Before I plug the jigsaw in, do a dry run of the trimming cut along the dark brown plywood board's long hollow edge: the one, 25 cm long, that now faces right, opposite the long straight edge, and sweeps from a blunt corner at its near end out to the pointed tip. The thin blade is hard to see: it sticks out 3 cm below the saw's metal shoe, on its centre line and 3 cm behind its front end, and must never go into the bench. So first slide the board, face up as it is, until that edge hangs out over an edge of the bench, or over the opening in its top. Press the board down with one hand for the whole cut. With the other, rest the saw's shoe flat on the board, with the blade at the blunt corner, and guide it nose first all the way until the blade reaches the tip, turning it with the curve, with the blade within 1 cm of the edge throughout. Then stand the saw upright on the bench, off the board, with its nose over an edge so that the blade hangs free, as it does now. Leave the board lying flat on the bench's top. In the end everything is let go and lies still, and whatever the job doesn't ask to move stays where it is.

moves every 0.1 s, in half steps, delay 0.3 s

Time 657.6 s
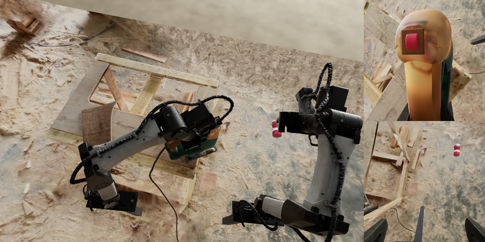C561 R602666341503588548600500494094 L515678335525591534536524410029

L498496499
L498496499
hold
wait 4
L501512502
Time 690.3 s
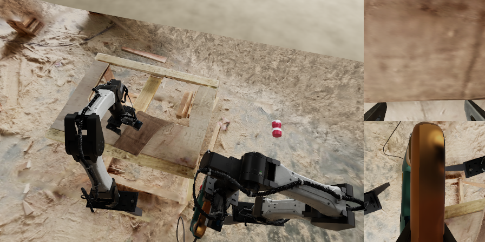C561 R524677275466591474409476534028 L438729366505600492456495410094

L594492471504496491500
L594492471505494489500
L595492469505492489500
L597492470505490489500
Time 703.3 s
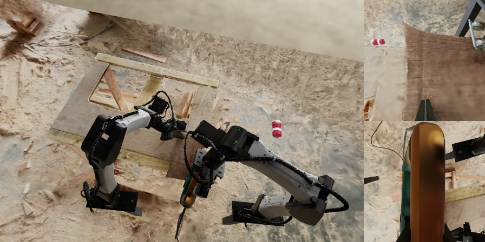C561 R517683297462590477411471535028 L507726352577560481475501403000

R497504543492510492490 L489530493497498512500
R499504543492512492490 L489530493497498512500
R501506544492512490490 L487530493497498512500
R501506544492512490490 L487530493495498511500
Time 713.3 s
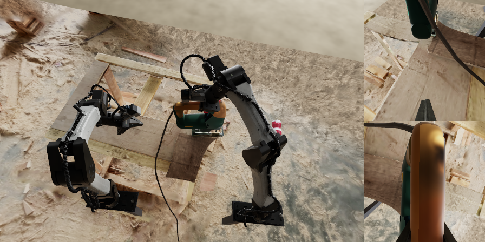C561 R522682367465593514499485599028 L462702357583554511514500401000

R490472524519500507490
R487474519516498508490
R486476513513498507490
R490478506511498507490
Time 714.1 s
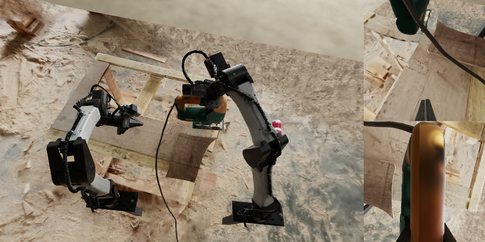C561 R523681373466591522504478597028 L462702357583554511514500401000

R498488493
R500490494
R499496496
hold
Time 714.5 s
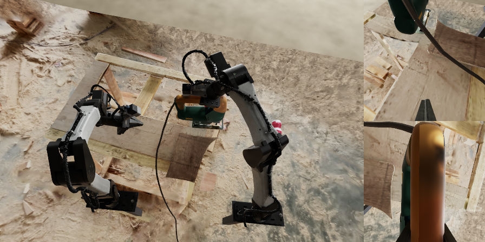C561 R523680373465591524504476597028 L462702357583554511514500401000

R498508501
R497510503
R497510503
R497510503
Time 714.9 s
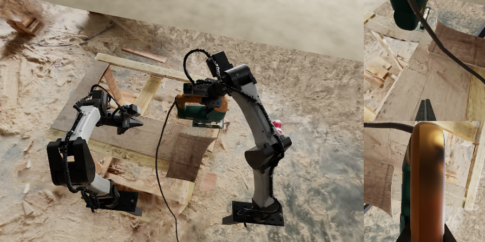C561 R524677372464590525504475597028 L462702357583554511514499401000

R497510503
R497508503
R497506503
R497506503
R497516505496500501490
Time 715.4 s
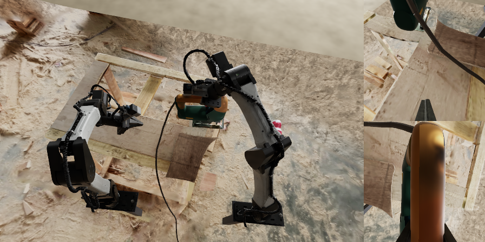C561 R523678372464590525504475597028 L461702357583555511514499401000

R496526509491498502490
R496538514489498501490
R496546515487498503490
R498548516487500501490
R499554518488500499490
R502556517488500499490
R500552515488500499490
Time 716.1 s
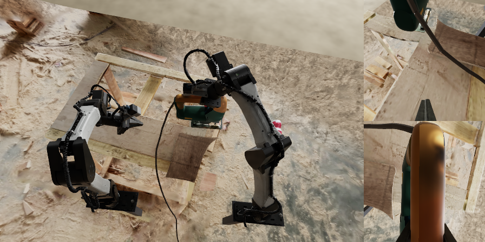C561 R523678372462589524504476597028 L461702357583555511514500401000

R499550510488498499490
R499544504490498499490
R497542503490498499490
R500542500490498499490
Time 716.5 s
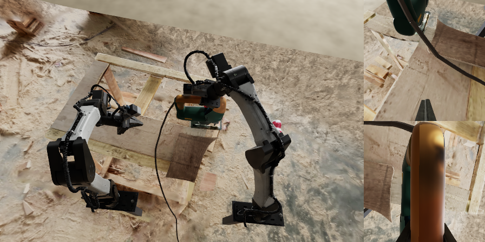C561 R523682374462590523505478597028 L461702357583555511514500401000

R501532496492498500490
R503526495492498500490
R504520493494498500490
R502520494492498500490
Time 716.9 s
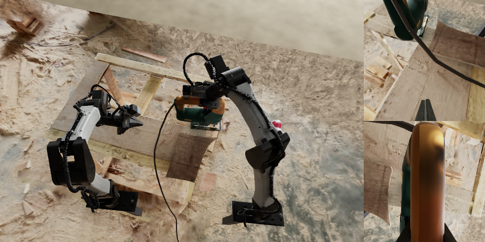C561 R523686375463590522505479598028 L461702357583555511514500401000

R502520494492498500490
R502520494492498498490
R503520495492498498490
R503520495492498498490
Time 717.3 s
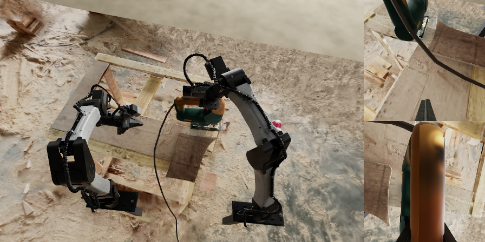C561 R523686375462590522505478598028 L461702357583555511514500401000

R502520494492498500490
R502518494492498498490
R502518494492498498490
R502518494492498498490
R502518494492498498490
R502518494492500498490
R502518494492500498490
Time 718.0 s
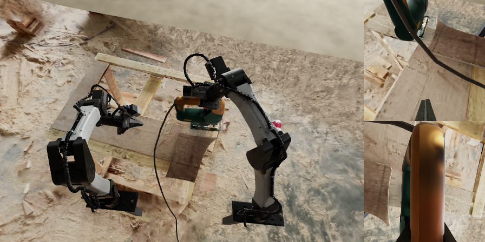C561 R523686375462590522505479598028 L461702357583555511514500401000

R502516494492500498490
R501516496494500498490
R501516496494500498490
R501516496494500498490
R501516496494500498490
R501516496495500497490
R501516496495500497490
R501514496495502497490
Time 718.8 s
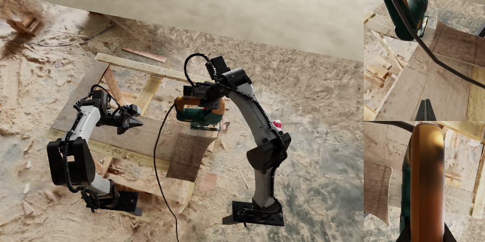C561 R523686375461590521504479598028 L461702357583555511514500401000

R501514496495502497490
R501514496495502497490
R501514496495502497490
R503514497495502497490
R503514497495502497490
R503514497
R503514497
R503512497
R503512497
R503512497
R503512497
R503512497
R503512497
R503512497
R503510497
R503512497
R503510497
R503510497
R503510497496502499540
R503510497496502499540
R505508497497500497540
R507500498502496494529
R509498498502496494523
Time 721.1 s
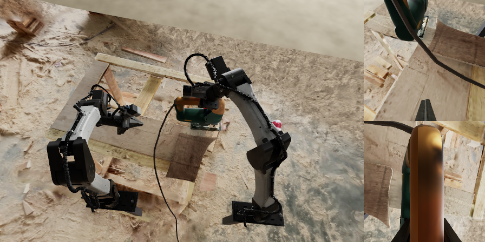C561 R522687375460589520506480598050 L461702357583555511514500401000

R509498498502496494510
R507498498502496494500
R509498498502496494500
R509500498502496494500
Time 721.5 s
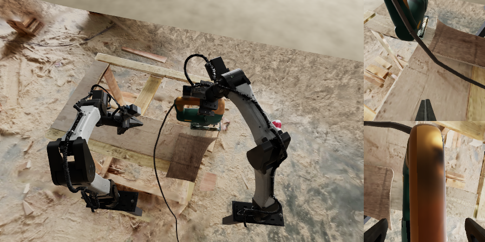C561 R522688375460589520507481598093 L461702357583555511514500401000

R507502498
R506504500
R504502501
hold
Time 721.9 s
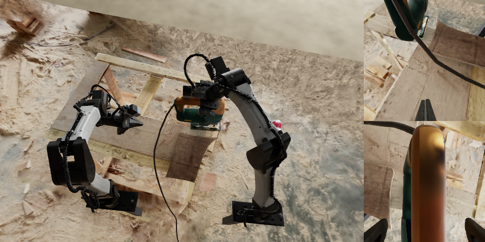C561 R522687375460590520505481598093 L461702357583555511514500401000

R504488499504502501500
R507476498508500502500
R512462493514500504500
R516446488517500505500
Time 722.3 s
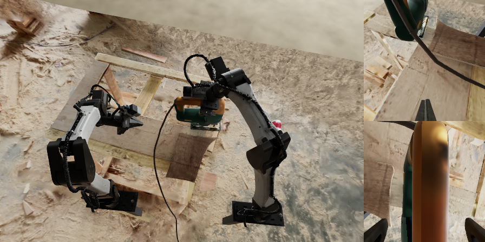C561 R523688375462590520504480598093 L461702357583555511514500401000

R522430481523500506500
R526412480530500510500
R532402471537500510500
R537398468539498510500
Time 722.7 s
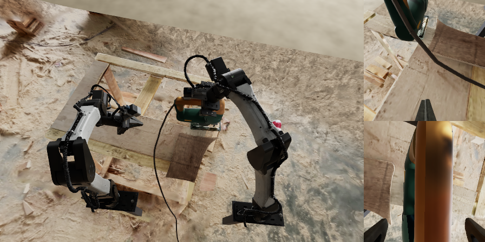C561 R524687374463591520503480598093 L461702357583555511514500401000

R535404470539498510500
R532414473537498510500
R525434482531500508500
R517448490525500507500
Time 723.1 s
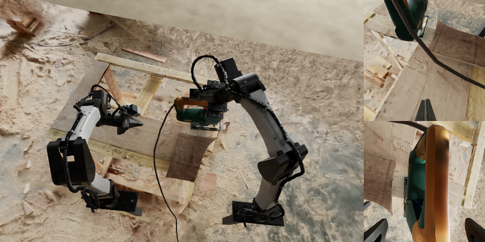C561 R529676368461587530503468595093 L461702357583555511514500401000

R509462498519502505500
R505472503515502506500
R505476503513502505500
R504474501513502505500
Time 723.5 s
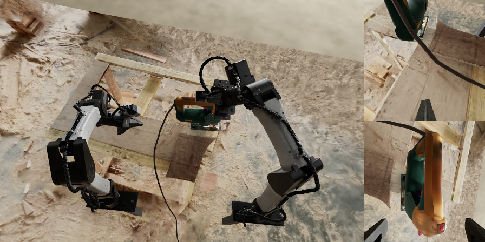C561 R532669364459583538502459591093 L461702357583555511514500401000

R504474501513502505500
R504474501513502505500
R502474501513500507500
R501480502509500506500
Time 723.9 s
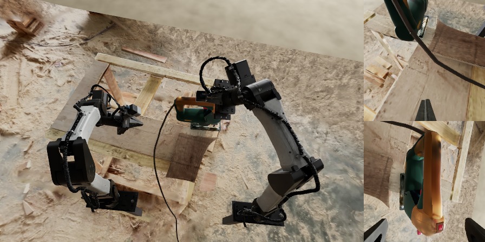C561 R533669364459583539502458591093 L461702357583555511514500401000

R499490502
R497500503
R496504501
R496504499
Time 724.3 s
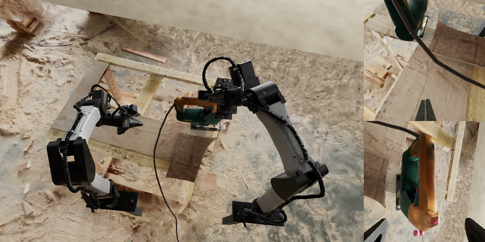C561 R533665364458579544504453588093 L461702357583555511514500401000

R496504499
R497506497
R496506499
R496504499
R496504499
R498504499
R498504499
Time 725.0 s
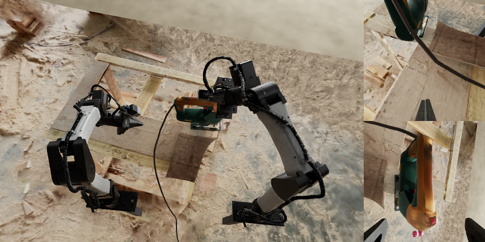C561 R533665364457579544504453588093 L461702357583555511514500401000

R500504500 L500500500500500500540
R500504500 L500500500500500500540
R500504500 L500500500500500500540
R500504500 L500500500500500500540
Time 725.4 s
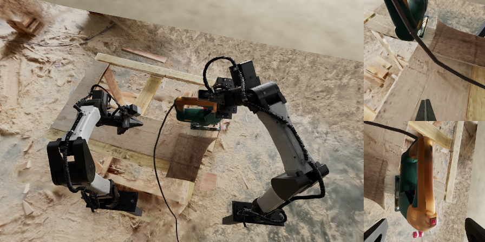C561 R533665364457579544504453588093 L461702357583555511514500401008

R500504500 L500500500500500500540
L500500500500500500528
R500504500 L500500500500500500512
R500504500
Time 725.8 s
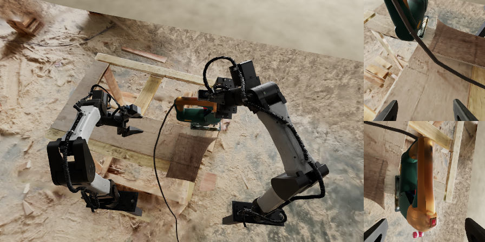C561 R533665364457579544504453588093 L461702357583555511514500401074

hold
hold
hold
hold
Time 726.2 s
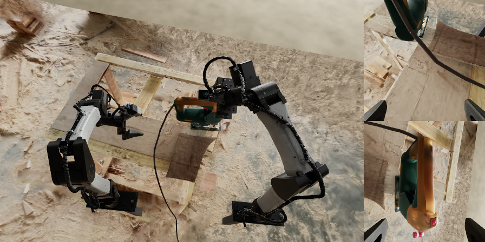C561 R533665364457579544504453588093 L461702357583555511514500401093

hold
hold
hold
hold
